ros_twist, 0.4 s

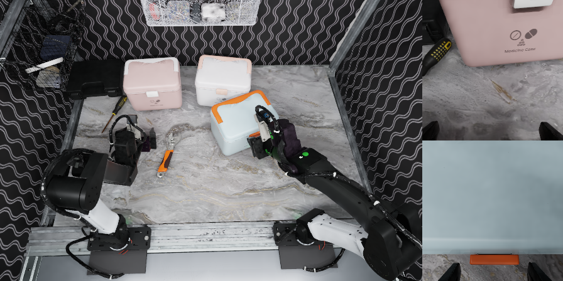R 302 -161 138, 69 28 -67, 38 -93 1, 62. L 384 269 57, 90 -1 -43, -4 -100 -5, 96. Camera -99 17 897, 46 -2 -89, -3 -100 1

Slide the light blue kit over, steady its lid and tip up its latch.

right_twist: {linear: {x: 0.017, y: 0.007, z: -0.016}, angular: {x: 0.00, y: -0.01, z: 0.00}}
right_gripper: {position: 0.061}
left_twist: {linear: {x: 0.000, y: 0.000, z: 0.000}, angular: {x: 0.00, y: 0.00, z: 0.00}}
left_gripper: {position: 0.096}
